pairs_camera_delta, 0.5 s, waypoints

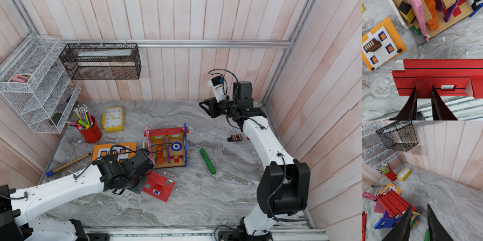R 95 -70 821, -67 -20 72, 74 -32 60, 27. L -175 233 776, 1 32 95, 91 38 -14, 26. Camera 877, 0 -64 -77

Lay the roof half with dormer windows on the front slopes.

R: position x=+0 y=+0 z=+0 grip=-1 | L: position x=+68 y=-78 z=+1 rotation rx=+13.2 ry=-8.9 rz=-24.2 grip=-11
